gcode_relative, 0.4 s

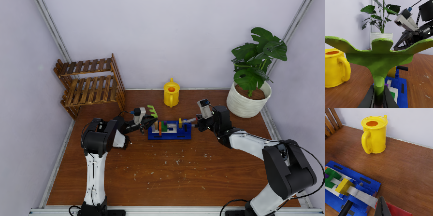R 437 -127 133, 76 41 -50, 46 -89 -2, 0. L 435 93 120, 33 -94 9, -94 -33 1, 13. Camera -108 43 882, 63 1 -78, 0 -100 -1

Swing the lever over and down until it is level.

T1 G91 G1 X0.9 Y-7.4 Z-15.6 A-0.1 B-0.1 C-0.1 S0.0
T2 G91 G1 X0.0 Y0.0 Z0.0 A0.0 B0.0 C0.0 S10.4
